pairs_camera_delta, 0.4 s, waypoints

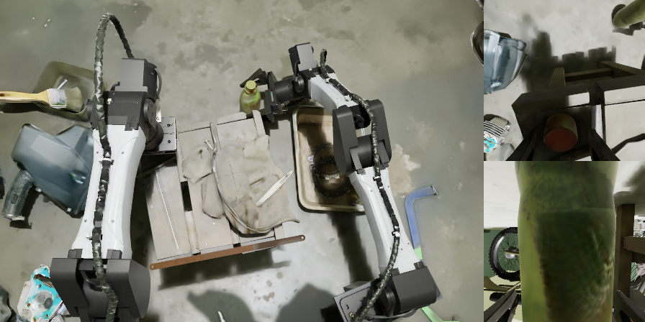R 12 -163 1038, -93 20 30, 12 95 -29, 93. L -174 -35 793, -1 16 99, 100 -7 2, 51. Camera 1094, 1 -28 -96

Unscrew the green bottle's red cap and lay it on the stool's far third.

R: position x=+6 y=-6 z=-17 rotation rx=-0.8 ry=+0.3 rz=+0.2 grip=+1 | L: position x=+0 y=-5 z=-19 rotation rx=+1.9 ry=+0.0 rz=+0.0 grip=+1
